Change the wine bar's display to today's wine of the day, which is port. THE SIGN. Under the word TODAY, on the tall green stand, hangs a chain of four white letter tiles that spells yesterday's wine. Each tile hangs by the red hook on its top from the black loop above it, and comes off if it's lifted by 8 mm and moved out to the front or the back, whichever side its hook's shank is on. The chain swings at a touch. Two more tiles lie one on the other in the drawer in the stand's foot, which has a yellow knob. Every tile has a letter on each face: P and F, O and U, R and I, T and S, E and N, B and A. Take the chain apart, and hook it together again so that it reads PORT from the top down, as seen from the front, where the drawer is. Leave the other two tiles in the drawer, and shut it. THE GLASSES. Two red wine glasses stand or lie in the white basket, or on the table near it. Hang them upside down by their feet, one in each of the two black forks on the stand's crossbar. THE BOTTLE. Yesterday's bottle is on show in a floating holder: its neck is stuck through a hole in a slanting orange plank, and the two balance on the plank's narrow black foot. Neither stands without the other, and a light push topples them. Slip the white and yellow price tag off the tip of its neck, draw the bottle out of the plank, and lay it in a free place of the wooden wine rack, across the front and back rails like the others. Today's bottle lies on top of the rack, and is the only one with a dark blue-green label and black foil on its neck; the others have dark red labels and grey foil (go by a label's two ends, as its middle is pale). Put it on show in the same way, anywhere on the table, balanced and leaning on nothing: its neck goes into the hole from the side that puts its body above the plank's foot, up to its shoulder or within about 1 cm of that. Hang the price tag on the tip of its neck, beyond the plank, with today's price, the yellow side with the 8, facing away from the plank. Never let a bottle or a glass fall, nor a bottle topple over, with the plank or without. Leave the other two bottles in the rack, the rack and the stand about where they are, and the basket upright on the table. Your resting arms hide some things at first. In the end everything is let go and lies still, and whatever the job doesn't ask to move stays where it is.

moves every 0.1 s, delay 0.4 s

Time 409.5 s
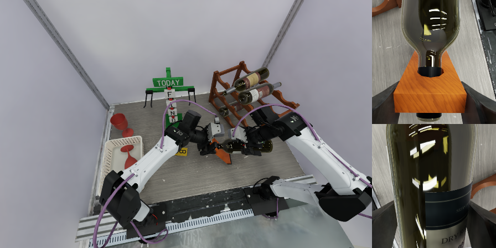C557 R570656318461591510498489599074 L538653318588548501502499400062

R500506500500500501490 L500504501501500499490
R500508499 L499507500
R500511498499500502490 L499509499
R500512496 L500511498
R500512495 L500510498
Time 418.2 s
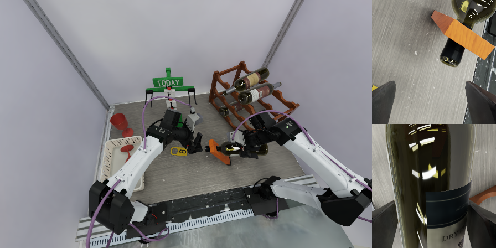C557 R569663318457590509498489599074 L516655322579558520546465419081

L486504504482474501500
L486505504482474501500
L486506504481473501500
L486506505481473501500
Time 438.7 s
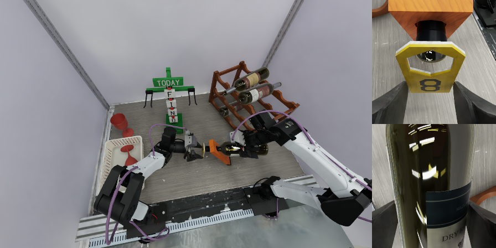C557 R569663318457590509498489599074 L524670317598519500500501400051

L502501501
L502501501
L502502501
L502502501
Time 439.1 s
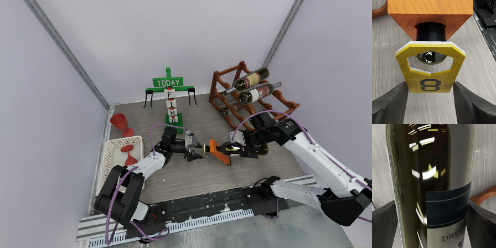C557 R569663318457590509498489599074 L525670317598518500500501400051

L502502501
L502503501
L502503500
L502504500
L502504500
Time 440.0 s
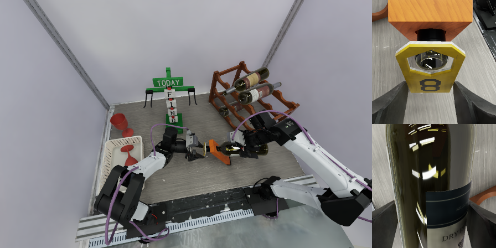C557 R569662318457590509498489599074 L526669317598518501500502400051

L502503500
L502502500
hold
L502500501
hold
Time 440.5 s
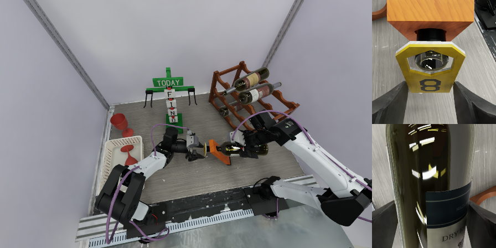C557 R569663318457590509498489599074 L526670317598519500500501400051

hold
L501501500
L502501500
L502501500
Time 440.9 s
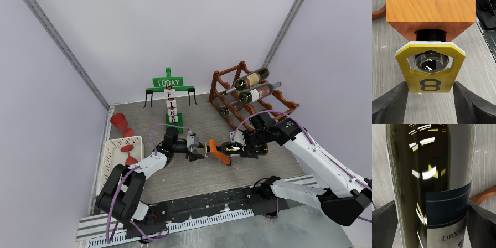C557 R569663318457590509498489599074 L527670317598518500500501400051

L502501500
L502500500
hold
hold
L501500500
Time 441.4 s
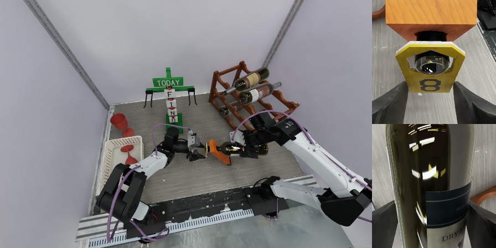C557 R569663318457590509498489599074 L528670317598519500500501400051

L502500501
hold
L502500500
hold
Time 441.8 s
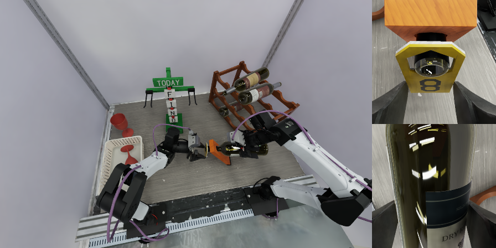C557 R569663318457590509498489599074 L528670317598519500500501400051

L502500499
L501500500
hold
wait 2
L500500500500500500526
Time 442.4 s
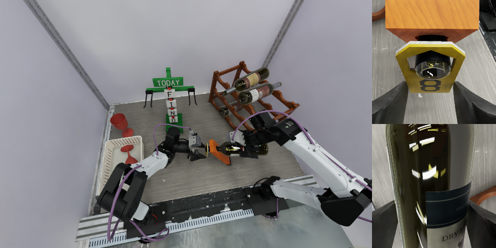C557 R569662318457590509498489599074 L529670317598519500500501400051

L500500500500500500526
L500500500500500500521
hold
hold
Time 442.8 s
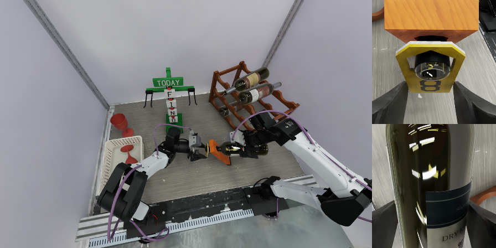C557 R569663318457590509498489599074 L529670317598519500500501400055

hold
hold
hold
hold
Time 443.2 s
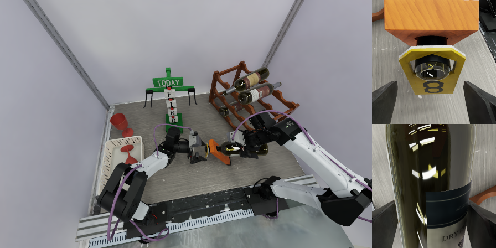C557 R569662318457590509498489599074 L529670317598519501500501400076

L492500500
L485500500
L485500499
L482500497
L482500494
L483499492
L483498491
L486497489
L486497488500503500500
L486497488500503500500
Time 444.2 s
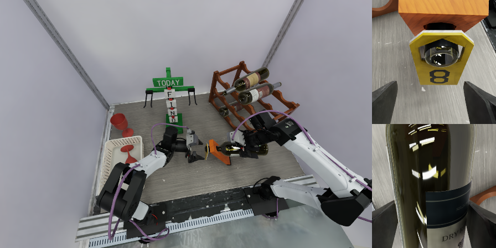C557 R569662318457590509498489599074 L525671319598519502502500400076

L486498489
R500500500500500500514 L489498489
R500500500500500500514 L492498489500503499500
R500500500500500500512 L494497489500503499500
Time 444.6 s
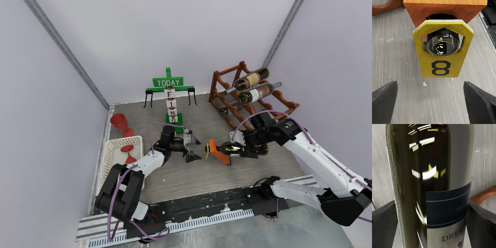C557 R569663318457590509498489599074 L522671319598520502502500400076

L494497490500503499500
L494497490
L495497491
L496500493
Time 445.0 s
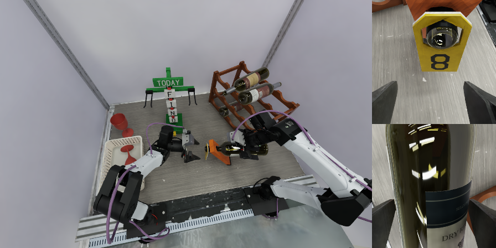C557 R569662318457590509498489599087 L521671319598520502502500400076

L498504494
L499506496
L499504499
hold
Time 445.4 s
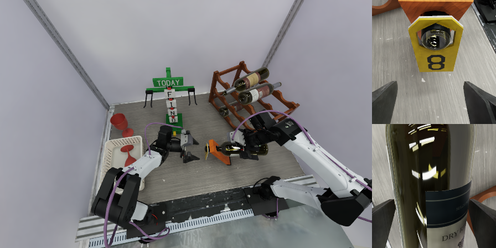C557 R569663318457590509498489599087 L520669317598519500500502400076

hold
hold
hold
hold
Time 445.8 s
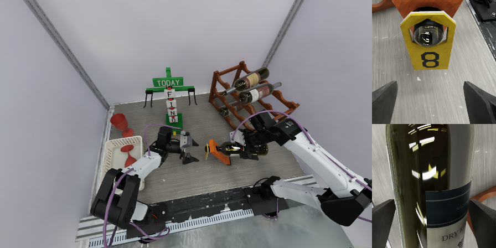C557 R569662318457590509498489599087 L519670316598519499499500400076

R500498500501500500500
R500497500502500501500
R500494499503500502500
R501490498505500503500
R501486497507500504500
R502484497508500504500
R502483496509500505500
R502483496508500505500
R502484496508500504500
R502486497507500504500
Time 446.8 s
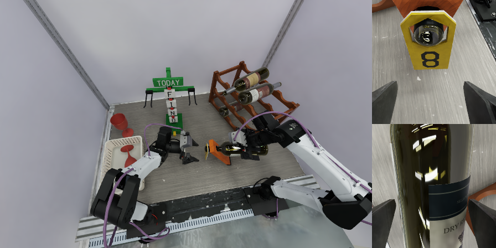C557 R569659317454588514498484599087 L519670316598519500499500400076

R501489498505500503500
R501491499504500502500
R500494499503500501500
R500495500
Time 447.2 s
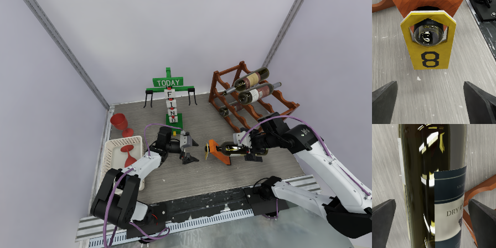C557 R570655316450584520499476597087 L519670316598519500499500400076

R500496500
R501496501
R500496501
R500497501
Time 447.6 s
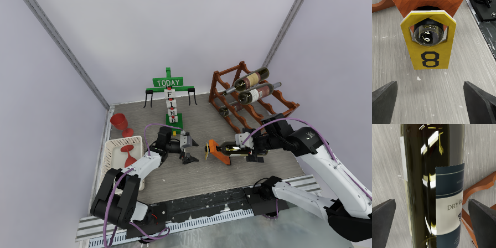C557 R570654315449583522500474597087 L519670316598519499499500400076

R500497501
R501497502
R500498502
R500499502
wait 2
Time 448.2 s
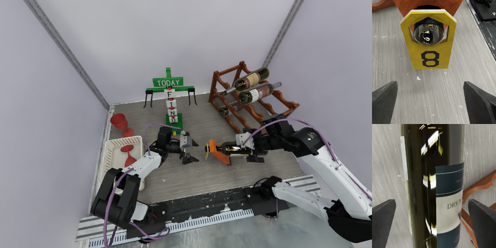C557 R571653315448583523500473596087 L519670316598519499499500400076

hold
hold
hold
R500491500 L497500504500495500500
R500481500 L493500509500491501500
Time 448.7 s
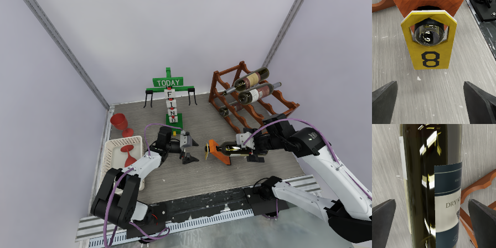C557 R571653315448582524500472596087 L519670316598519500499500400076

R500472500 L488501516500484502500
R501470498 L483502518498478502500
R502478495496500499500 L480503519498474502500
R503485493495500498500 L480500521499472501500
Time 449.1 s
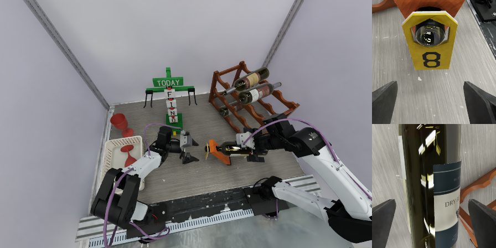C557 R571651316448582525501471596087 L519670318598519502501501400076

R504495492495500498500 L482497525500470501500
R504501492495500498500 L484498527500469500500
R503504493496500498500 L486499528500469499500
R502504495497500499500 L488499527501469499500
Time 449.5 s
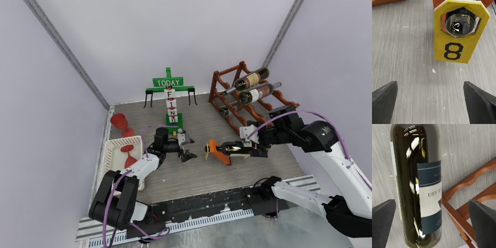C557 R570640318447580527501469595087 L514671324595522521521500402076

R502503496 L489499526502469498500
R501503497 L491498524503469498500
R501503497 L488499524503468497500
R501502498 L486501524503468497500
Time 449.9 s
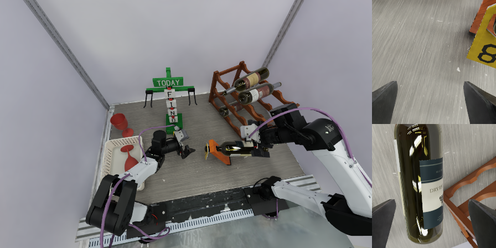C557 R570640317448581526501471596087 L509672332585524546548500412076

R500502498 L482503523503467497500
R500502499 L480506522502467497500
L476508519503467496500
L473506518504467496500
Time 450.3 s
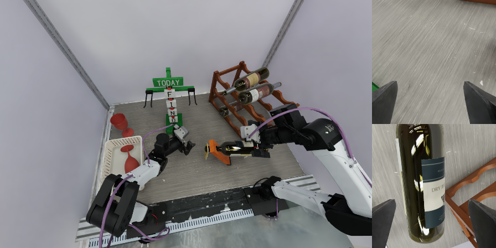C557 R571640316448582525501471596087 L507671339570522568569503428076

L469506516505467496500
L467504514505467496500
L465502513506468495500
L462503512506468495500
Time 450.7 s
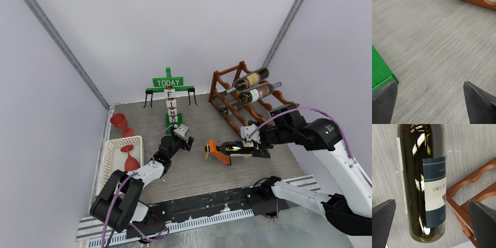C557 R571640316448582525501472596087 L503674346549521585586503449076

L461503512507469495500
L462503512507470495500
L467501516507474495500
L471497521507478495500
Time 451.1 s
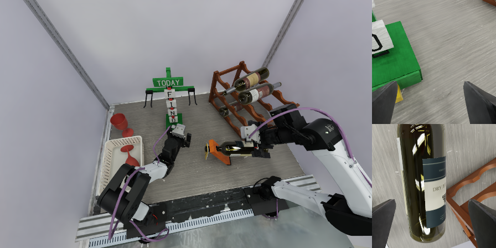C557 R571640316448582525501472596087 L495676351524517596597504475076

L481491529507484495500
L487486533507490495500
L490487525506493496500
L493490520505496497500
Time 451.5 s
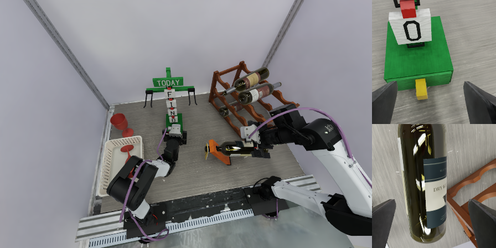C557 R571641316448582524501472596087 L486681355501516599600505498076

L496494516504498497500
L498495517503498497500
L498494516503499497500
L500493512503499498500
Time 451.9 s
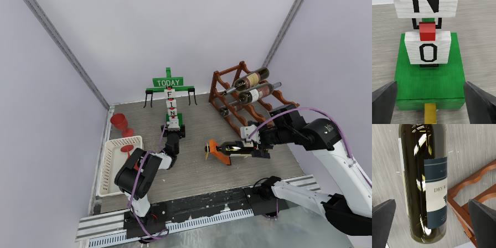C557 R571641315448582524501472596087 L482680364494512599600503506076

L500495509502500498500
L500497508
L499499509
L499499509
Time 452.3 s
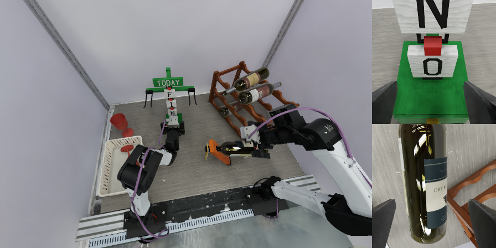C557 R571641315448582524501472596087 L481679369492511599600502508076

L500500507
L500501503
hold
hold
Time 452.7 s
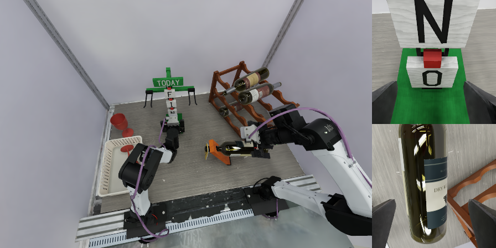C557 R571641315448582524501472596087 L481679371492510599600502508076

hold
L500500500500500499466
L500500500500500499466
L500500500500500499475
